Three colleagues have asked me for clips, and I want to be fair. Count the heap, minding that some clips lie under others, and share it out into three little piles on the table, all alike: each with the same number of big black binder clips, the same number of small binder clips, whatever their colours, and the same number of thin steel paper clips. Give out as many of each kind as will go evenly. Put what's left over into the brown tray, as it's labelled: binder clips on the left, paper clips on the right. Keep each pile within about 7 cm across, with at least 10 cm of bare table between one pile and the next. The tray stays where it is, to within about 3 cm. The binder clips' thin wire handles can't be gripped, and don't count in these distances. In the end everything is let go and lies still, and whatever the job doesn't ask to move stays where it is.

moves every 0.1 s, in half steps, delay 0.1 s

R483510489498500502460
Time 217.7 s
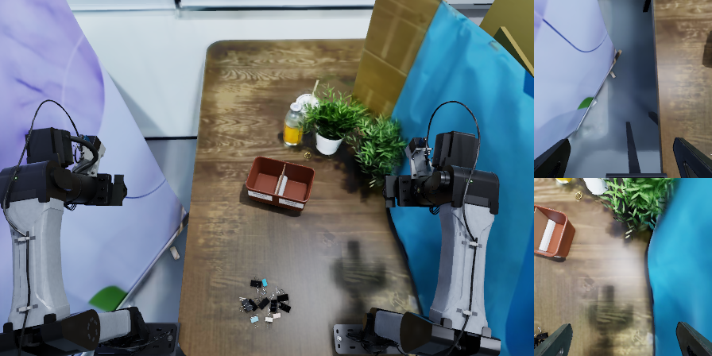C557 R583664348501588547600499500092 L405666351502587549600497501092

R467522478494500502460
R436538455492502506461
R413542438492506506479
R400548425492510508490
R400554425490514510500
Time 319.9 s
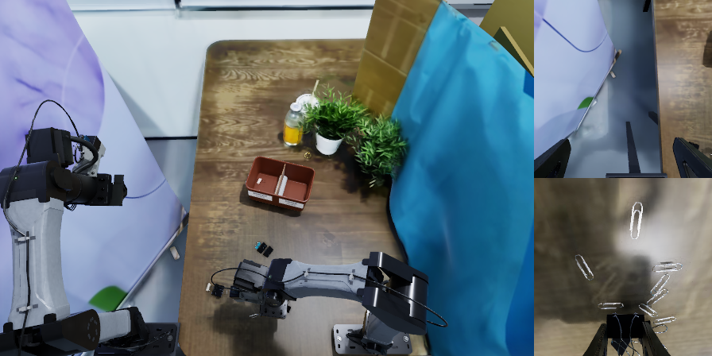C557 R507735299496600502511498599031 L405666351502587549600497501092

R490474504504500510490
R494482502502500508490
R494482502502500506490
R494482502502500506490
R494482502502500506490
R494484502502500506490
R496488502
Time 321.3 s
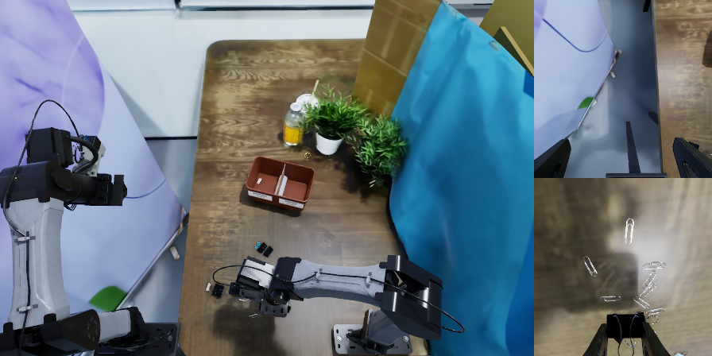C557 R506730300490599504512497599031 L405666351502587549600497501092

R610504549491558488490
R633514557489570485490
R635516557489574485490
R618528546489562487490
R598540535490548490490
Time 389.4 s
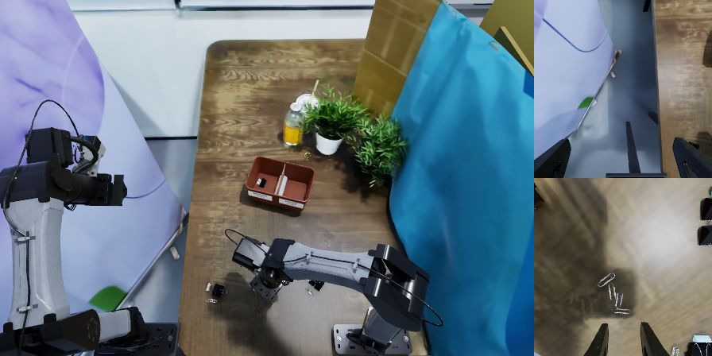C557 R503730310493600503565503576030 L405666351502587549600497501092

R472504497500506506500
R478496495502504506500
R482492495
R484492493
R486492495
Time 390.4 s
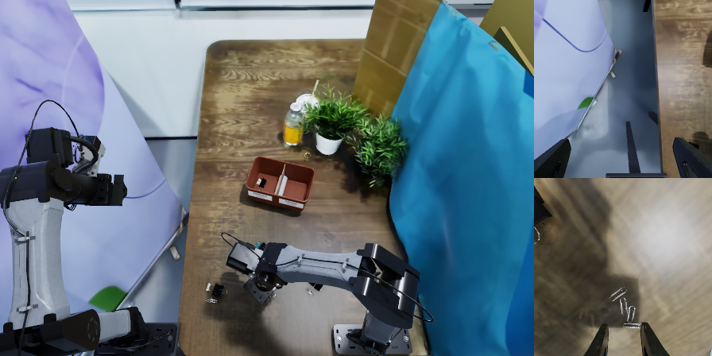C557 R499732309491600503568504573030 L405666351502587549600497501092

R496494502
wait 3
R508518496494500492500
R516536491491500484500
R521548489489500479500
R527552487489500479500
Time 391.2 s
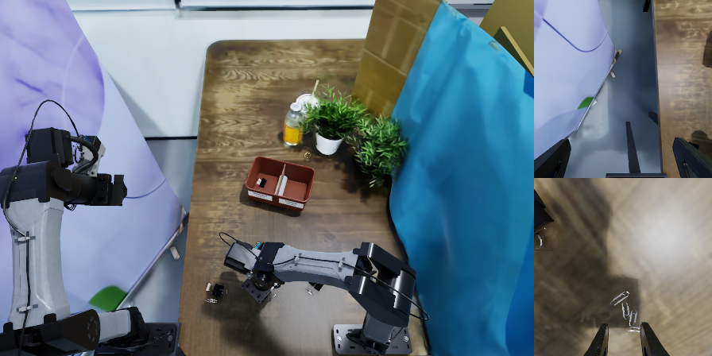C557 R499734309493600502568503573030 L405666351502587549600497501092

R521538489493500486500
R516528491492500490500
R514520493494500492500
R512518493494500492500
R512514493496500494500
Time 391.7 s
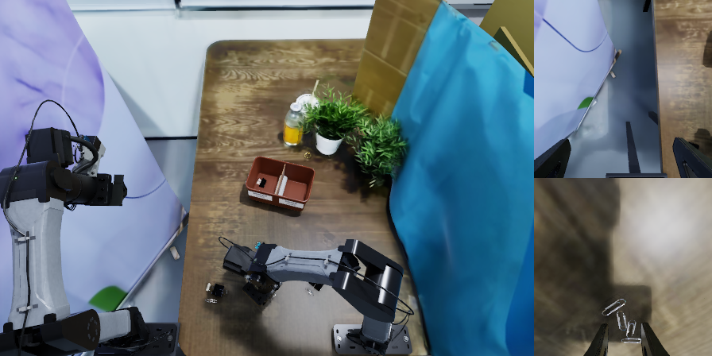C557 R501739308500600500568500573030 L405666351502587549600497501092

R510512492496500494500
R510510494496500496500
R510510494496500496500
R510510494
R510508494
R510506496
R508506496
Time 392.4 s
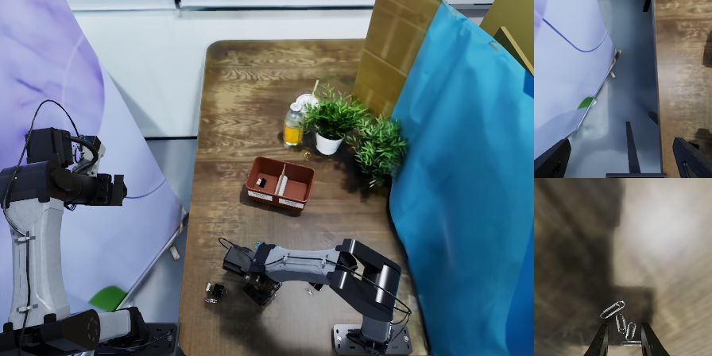C557 R501740308501600499568500573030 L405666351502587549600497501092

R508506496
R508506496
R508504496
R506502498
R506502498
R504502498498500498470
R504502498498500498470
R502502498500500500490
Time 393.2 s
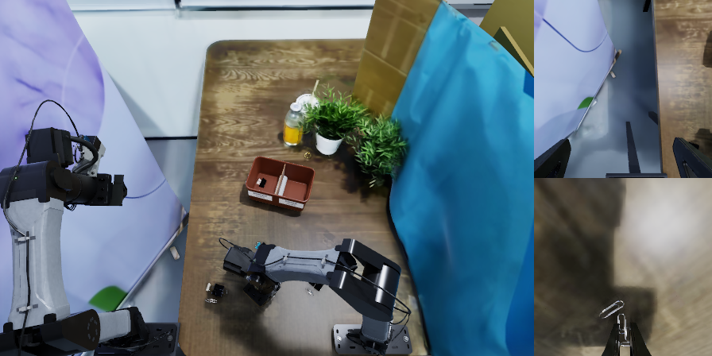C557 R501740308502600499568500573010 L405666351502587549600497501092

R502502498500500500490
R504502498498500498490
R494474502504500508490
R482448507507500520490
R478434509509500524490
R478424509511500527490
R484446507507500518490
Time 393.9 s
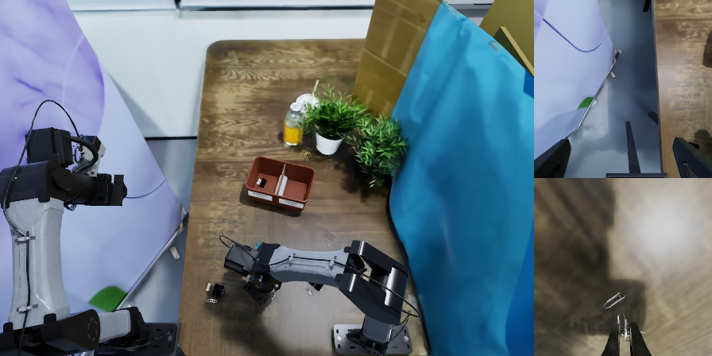C557 R500735308496600501568502573011 L405666351502587549600497501092

R490466504505500512490
R492478504504500508490
R492478504504500508490
R492480504504500508490
R494480504504500508490
R494482502502500508490
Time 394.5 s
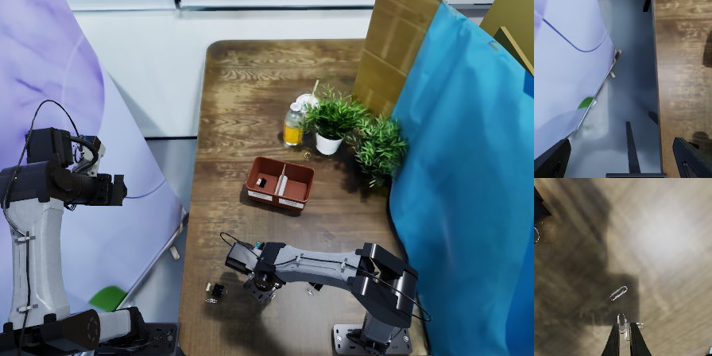C557 R499732309492600503568503573011 L405666351502587549600497501092

R496488502
R498496500
hold
hold
R497498522498496496490
R496496546498494494490
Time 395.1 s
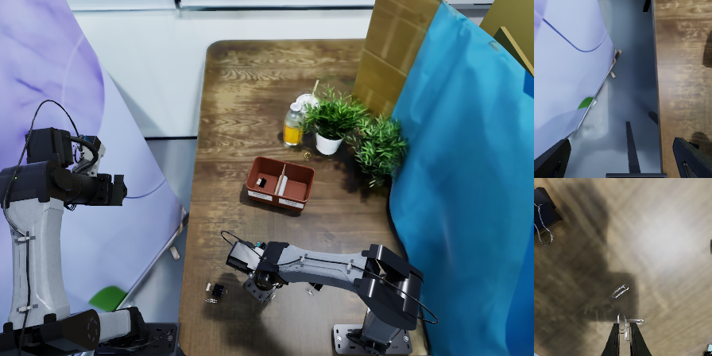C557 R499730309490599504568504573011 L405666351502587549600497501092

R490496592497488488490
R480502627495482482490
R480522623495478484490
R481540605497476488490
R489554560498480490490
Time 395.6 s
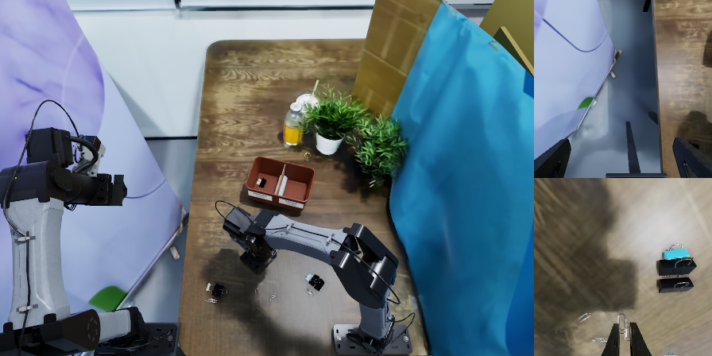C557 R497730327498600500565502576011 L405666351502587549600497501092

R494564532500486492490
R495548516500490496490
R504532508498494494490
R510526502496498492490
R510526502498498492490
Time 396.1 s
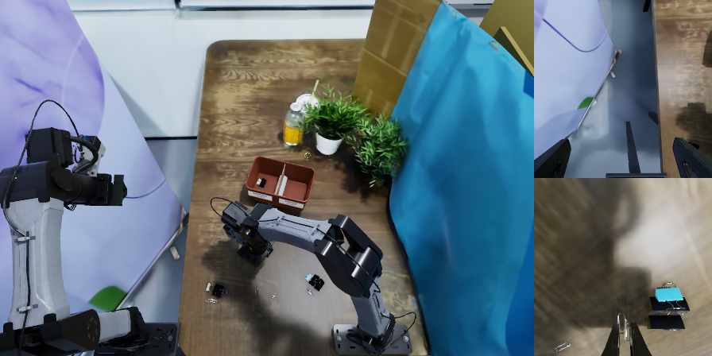C557 R495736332498600500559501580011 L405666351502587549600497501092

R510526502498500492490
R512526505498500492490
R510522502498500494514
R506512504500500496508
R504504502500500498505
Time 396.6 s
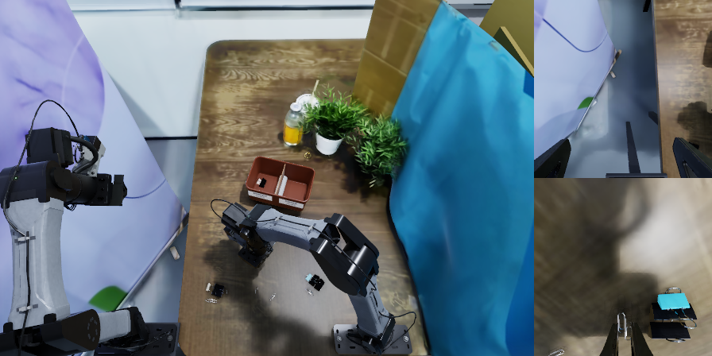C557 R496739332500600498559501581017 L405666351502587549600497501092

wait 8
R494472506506500506500
R486444509511500515500
R484422495509526514500
R485402481507552516500
R482412457503580516500
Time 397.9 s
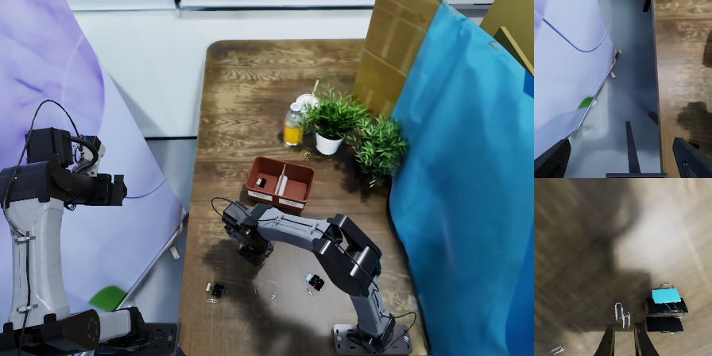C557 R497735333500600500563500577019 L405666351502587549600497501092

R473430437501596518500
R474454417497606516500
R482474409493612514500
R484490417495606514500
R484500423495600516500
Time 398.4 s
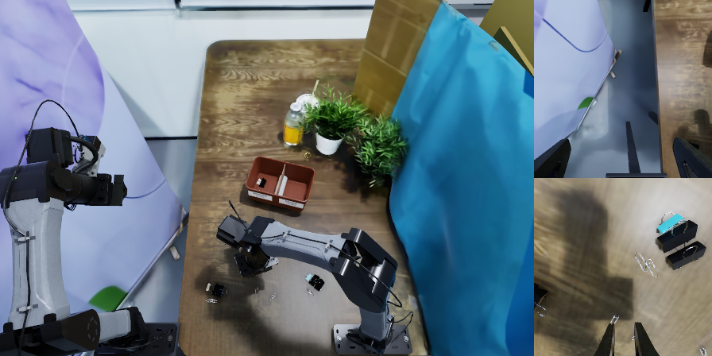C557 R494729320496600501594503533019 L405666351502587549600497501092

R489506445497570514500
R492508466500546510500
R493496484500526508500
R492486490502514508500
R490482492502506508500
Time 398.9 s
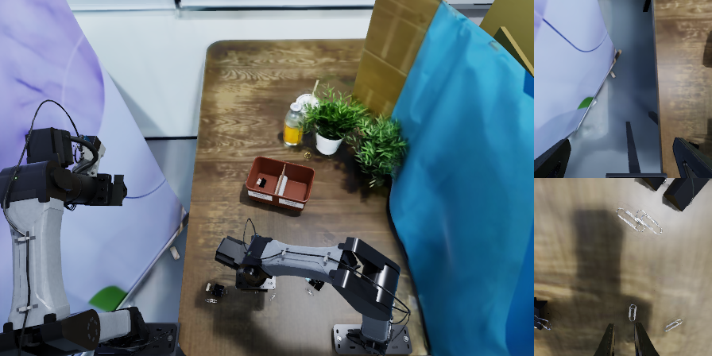C557 R494734313494600502600506499019 L405666351502587549600497501092

R490482492502504508500
R490480492502502508500
R490480492502502506500
R492482494502500506500
R494486496
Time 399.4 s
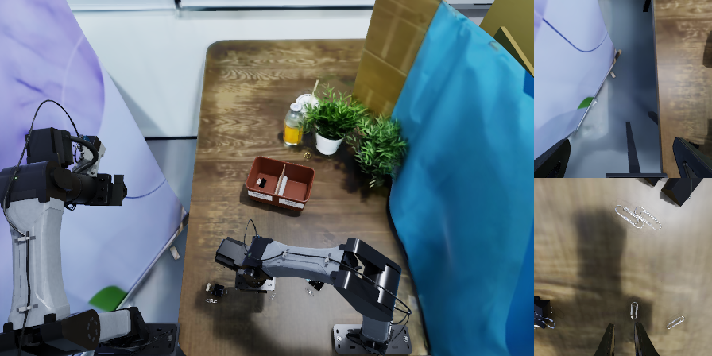C557 R493733312493600502600507496019 L405666351502587549600497501092

R496490498
hold
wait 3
R504520492494498494500
R511540487489498487500
R515552485489498483500
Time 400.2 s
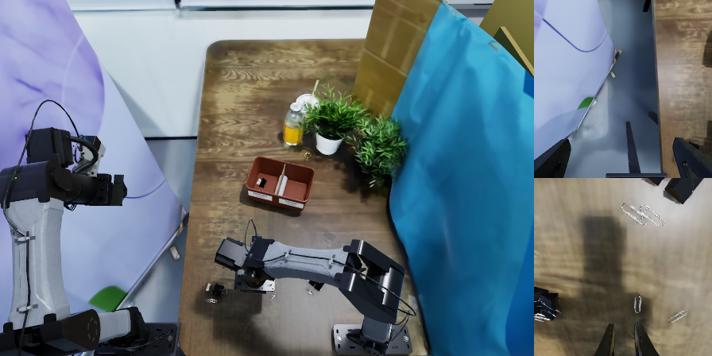C557 R492732311491600502599509496019 L405666351502587549600497501092

R519560487489498481500
R519552489491498484500
R516542493493498486500
R514534495495498488500
R512528495494498490500
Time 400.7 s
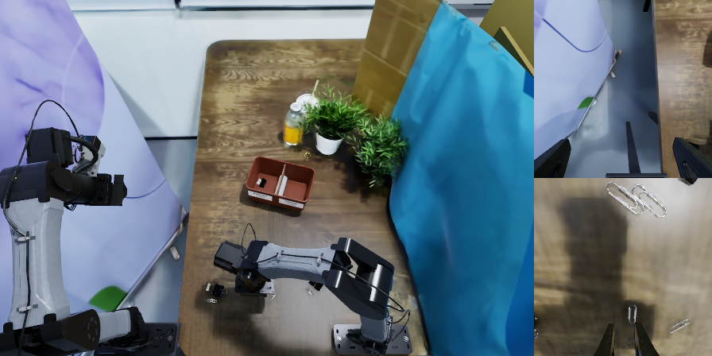C557 R494738310497600498600503496019 L405666351502587549600497501092

R510524496496500492500
R510524496496500492500
R510524496496498492500
R510524496496498492500
R510520496496498492500
R506512498
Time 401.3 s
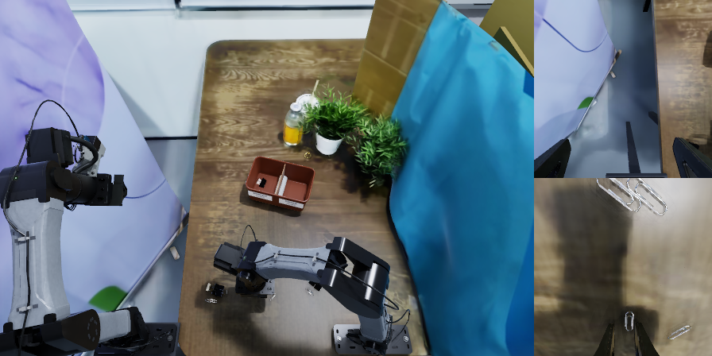C557 R495740309499600497600501496019 L405666351502587549600497501092

R504504500
R502504500
R502504500500500500481
R500504500500500500481
R504504500
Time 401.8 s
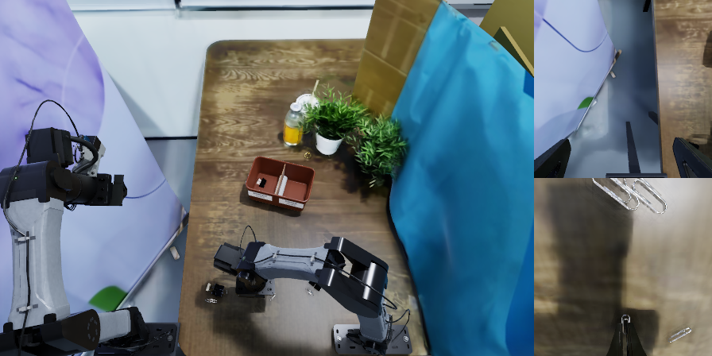C557 R495740309500600496600500496005 L405666351502587549600497501092

R504504500
R504504500
R494476504504500508496
R484448507507500516496
R482434507509500520496
R475422511511500527496
R482438509509500520496
R488458505505500514496
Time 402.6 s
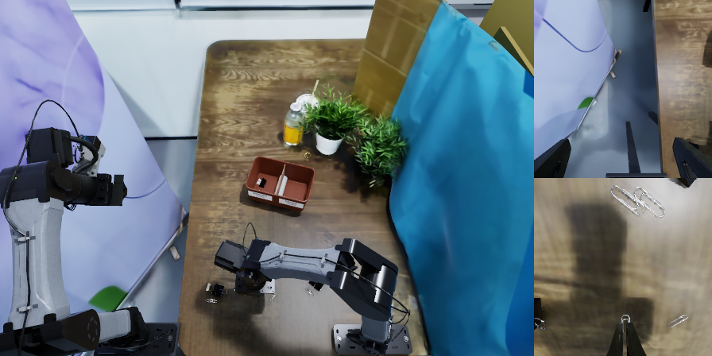C557 R493734310493600499600507497005 L405666351502587549600497501092

R492474504504500508496
R492474504504500508496
R492474504504500508496
R492474504504500508496
R492476504504500508496
R494484502
R496492502
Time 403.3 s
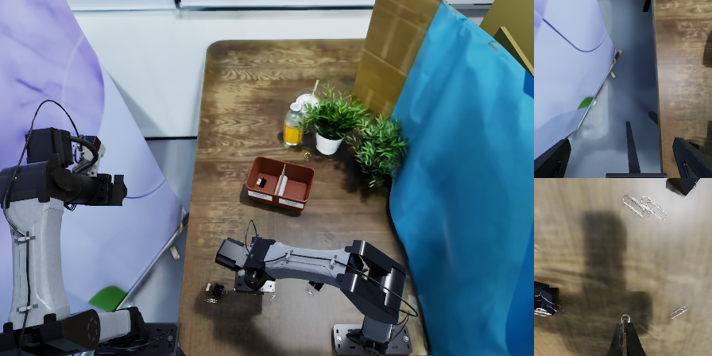C557 R492730310489599501599511497005 L405666351502587549600497501092

hold
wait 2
R507492522504492498496
R518484543508484496496
R540468582518470495496
R554452619526460495496
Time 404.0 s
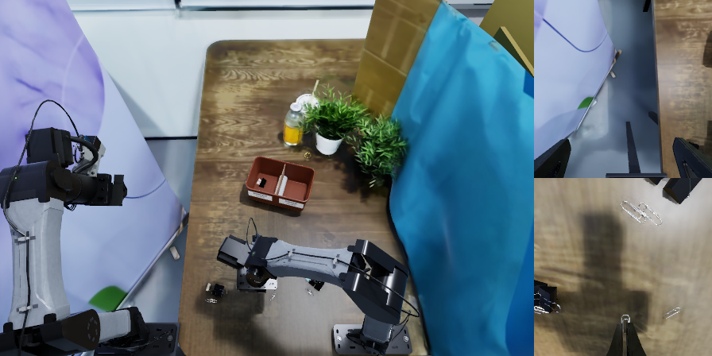C557 R495730312491600501600509501005 L405666351502587549600497501092

R569440640534448494496
R577436644539440490496
R583436644539434488496
R587436644539432486496
R585436646539430484496
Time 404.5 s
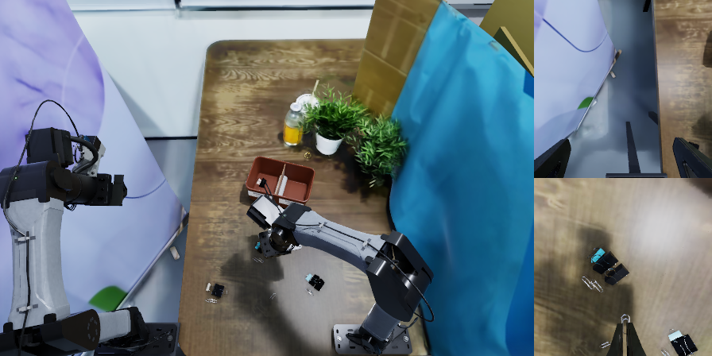C557 R511721337491598516596504529005 L405666351502587549600497501092

R581436648541428484496
R571436654541428484496
R565438655539428482496
R534450658537430482496
R510472657531432481496
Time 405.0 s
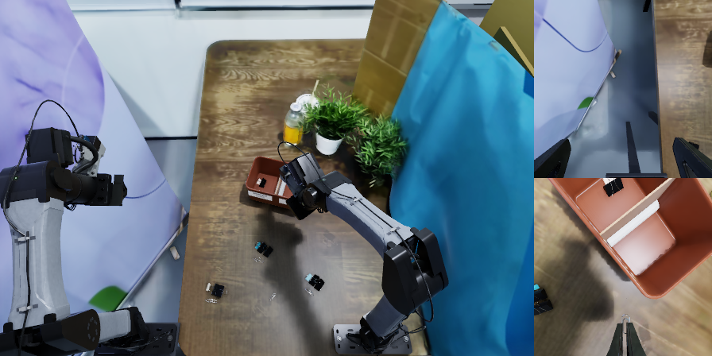C557 R528708367489592538579485560005 L405666351502587549600497501092

R477510643523434481496
R459528634523438483496
R461564594505456486496
R475594557489472485496
R491616528477486487496
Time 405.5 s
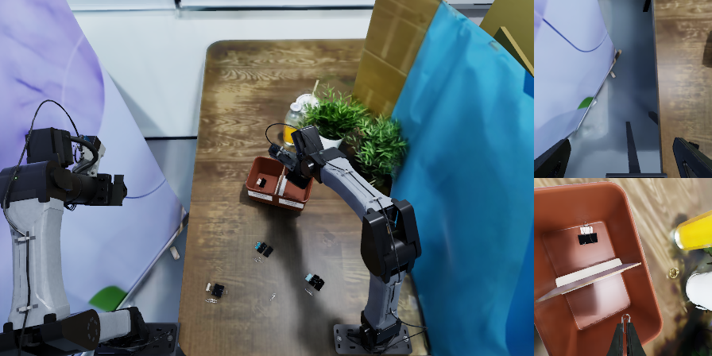C557 R524711392483587546552468579005 L405666351502587549600497501092

R500626510471494489496
R502606506476498493496
R502584506482500495496
R500548510490500500496
R499526512494500502496
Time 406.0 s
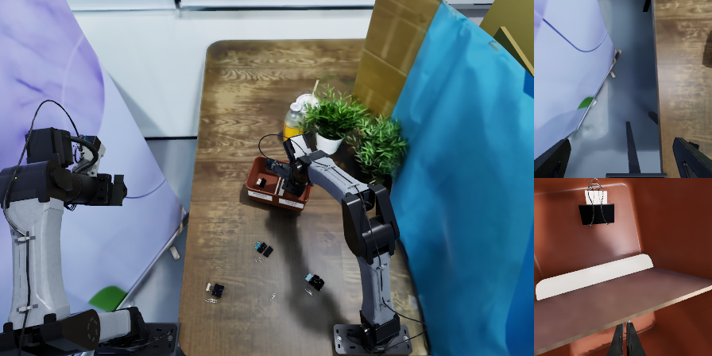C557 R524730393489594532546476585005 L405666351502587549600497501092

R499516512496500502514
R499518512496500502509
R500520510496500502505
R502520510
R502520506
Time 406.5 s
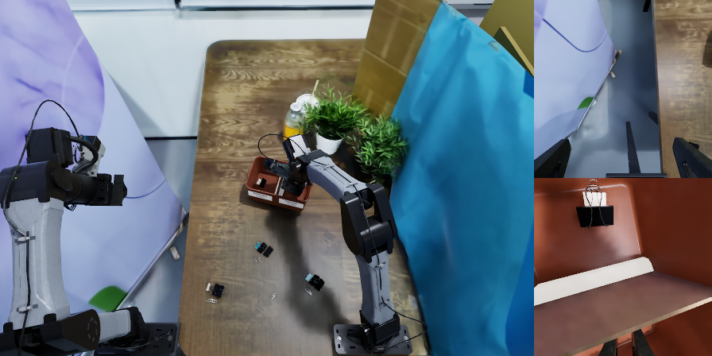C557 R524731394488594531546477586014 L405666351502587549600497501092

R502512504
R500504502
hold
hold
hold
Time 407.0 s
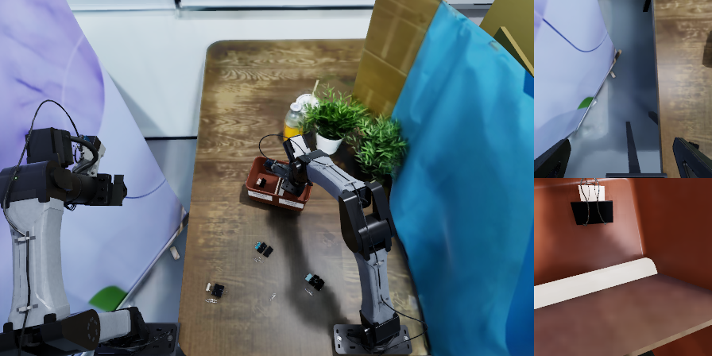C557 R524733394488595530546478586014 L405666351502587549600497501092

hold
R500466504508500502500
R498434506516500507500
R498386508525500511500
R496340510535500516500
R507344480531492512500
R521376447522484505500
R537436394506464492500
R547478358497448484500
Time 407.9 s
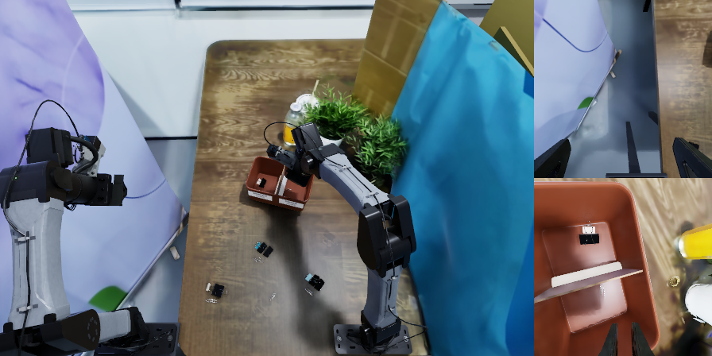C557 R525709392480587545544467584014 L405666351502587549600497501092

R526504333493436478500
R498512328495430478500
R468522328495426478500
R446532327493424478500
R438538333493426478500
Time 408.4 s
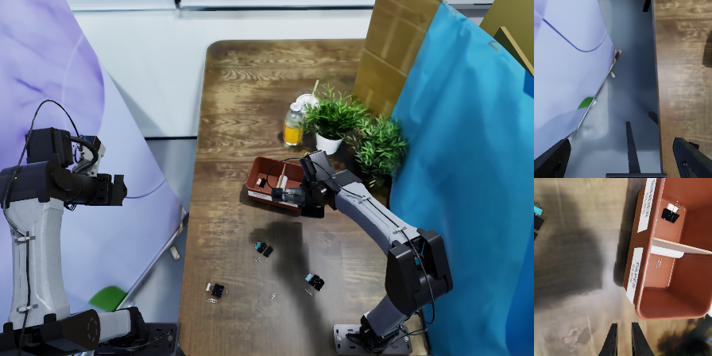C557 R527711361478593530504470595014 L405666351502587549600497501092

R440542335493428478500
R444542339493430476500
R448542343495434474500
R453546350495436476500
R457548356495440476500
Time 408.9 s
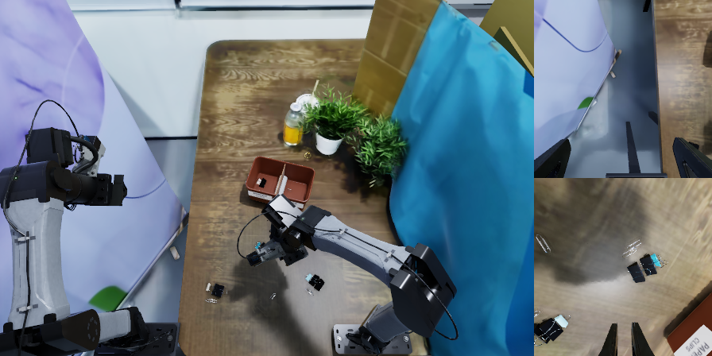C557 R511719328480597512453479586014 L405666351502587549600497501092

R474556385497454478500
R486566411497466478500
R505564448499482484500
R512558469501492488500
R519540483502498492500
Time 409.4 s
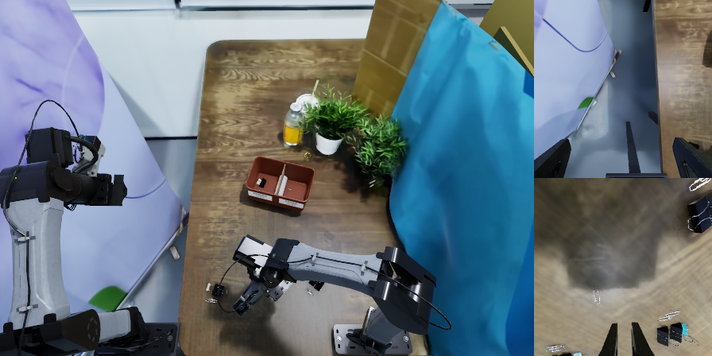C557 R503727309486599505429487569014 L405666351502587549600497501092

R521528485502498492500
R521518489502500492500
R519516489502500494500
R519516489502500494500
R519516489500500494500
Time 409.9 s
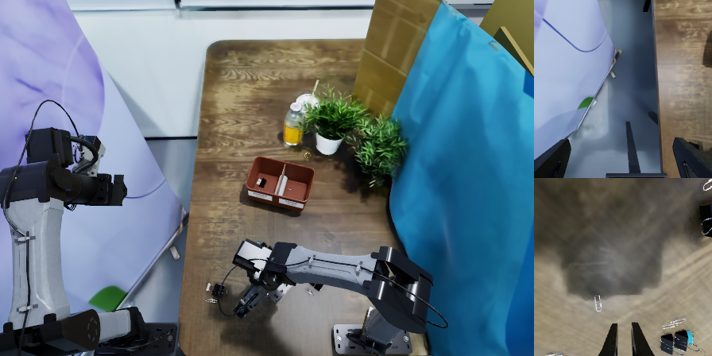C557 R503730308487599505428487568014 L405666351502587549600497501092

R514510493
R508502496
R504500498
hold
hold
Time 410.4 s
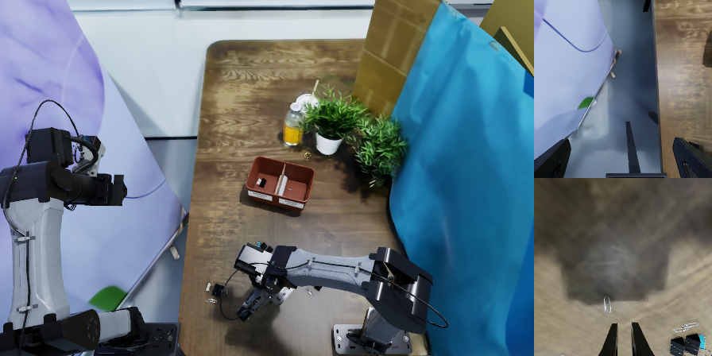C557 R505732307490599505428489568014 L405666351502587549600497501092

hold
R510516498498498492500
R518534495497498484500
R522546493495498480500
R524552491491498478500
R520540493493498482500
R514530495495498488500
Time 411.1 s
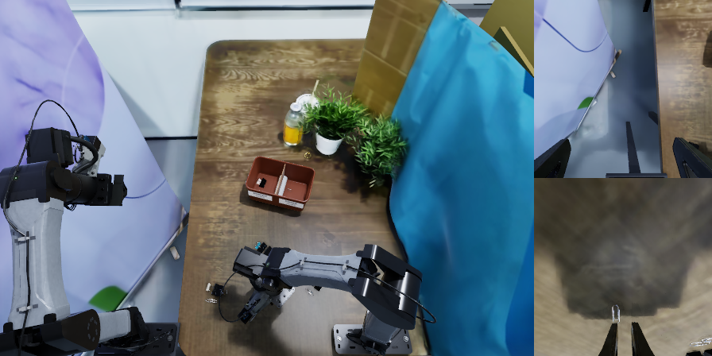C557 R507737306498600503427497568014 L405666351502587549600497501092

R510518496496498492500
R508514498496498494500
R508512498496498494500
R508512498496498494500
R506510498498498494500
R506510498498498494500
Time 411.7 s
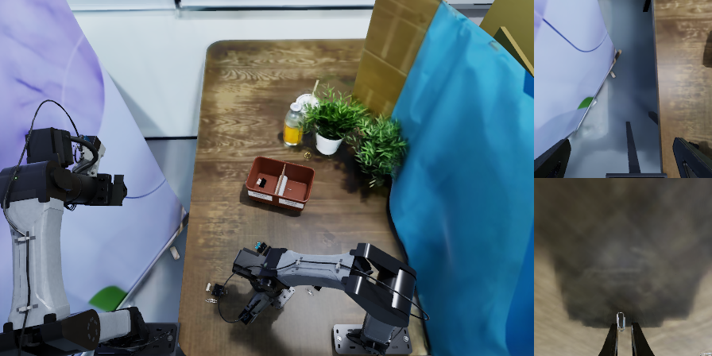C557 R508739306501600502427499568014 L405666351502587549600497501092

R504506500
hold
hold
hold
R500500500500500500486
R500500500500500500486
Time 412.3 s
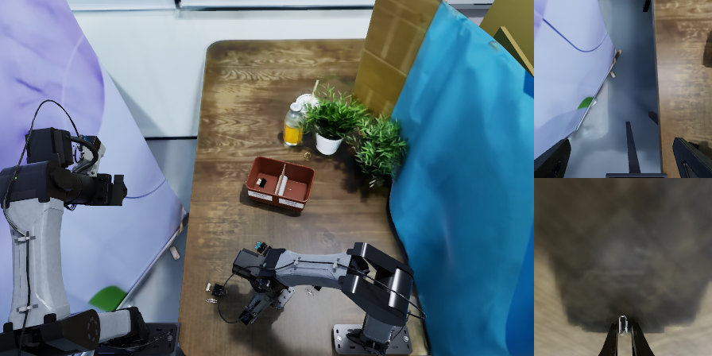C557 R509740306502600501427500568009 L405666351502587549600497501092

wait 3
R490474506504500510496
R480446509509500520496
R475432511511500527496
R471424513513500529496
R482448509509500520496
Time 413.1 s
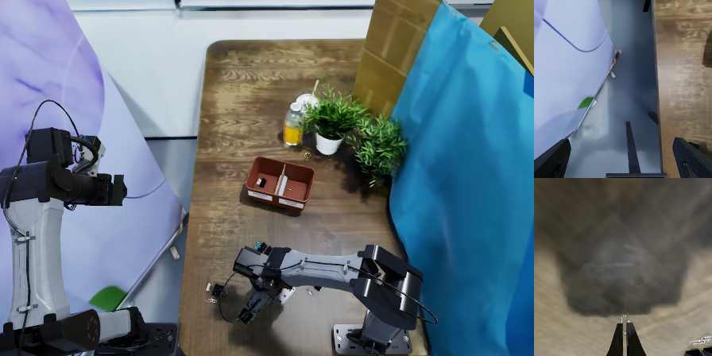C557 R507735306495600504427494568005 L405666351502587549600497501092

R488468505505500512496
R492478504504500508496
R492480504504500508496
R492480504504500508496
R492480504504500508496
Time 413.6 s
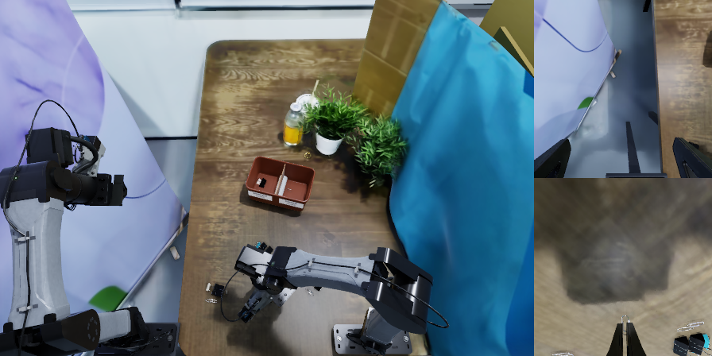C557 R506732307492600506427490568005 L405666351502587549600497501092

R492482504504500508496
R494488504
R496496502
hold
hold
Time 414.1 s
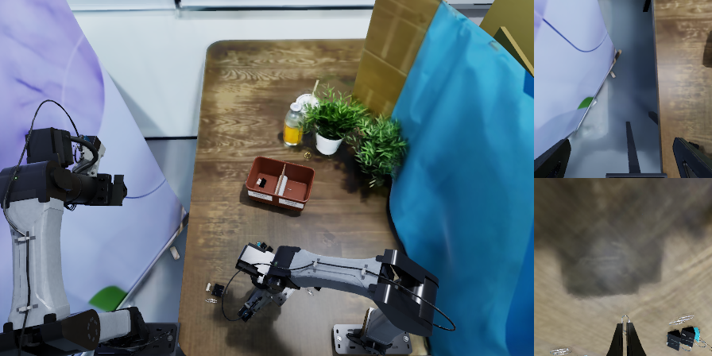C557 R506730307489599507428487568005 L405666351502587549600497501092

hold
hold
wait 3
R507492520500508502496
R512484543502516504496
R528470581504534510496
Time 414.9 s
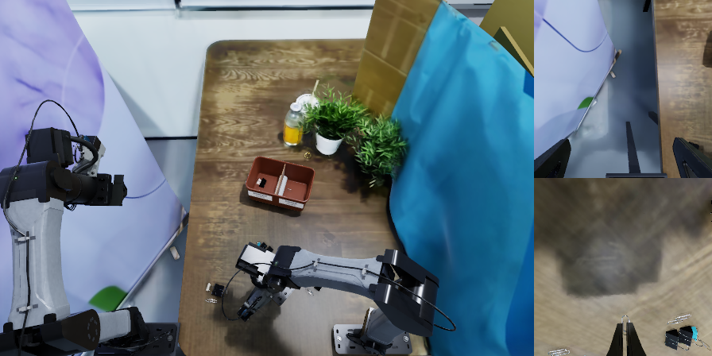C557 R505729308488599508429486569005 L405666351502587549600497501092

R541458610505546516496
R552448629507554520496
R554442633507556524496
R551438637509558526496
R547434638509558528496
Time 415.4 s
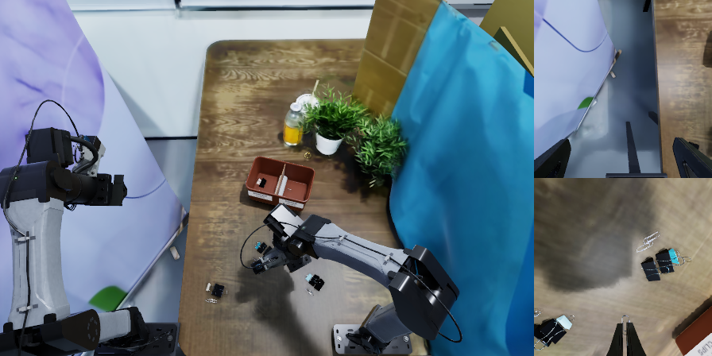C557 R518723332484597518458477588005 L405666351502587549600497501092

R545436640509560530496
R543438642507560530496
R535448646505562528496
R529462650501562528496
R507476651501562528496
